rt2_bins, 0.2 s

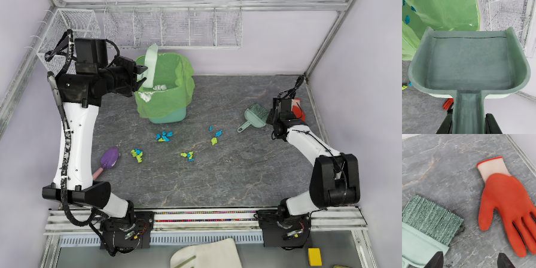R 404 -327 122, 66 -32 -68, -43 -90 1, 50. L 374 197 413, 68 -47 -57, 52 -24 82, 26. Camera -124 31 935, 48 -2 -88, -2 -100 1

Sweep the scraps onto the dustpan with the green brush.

0 128 128 128 128 128 128 114 130 116 132 139 110 119 255
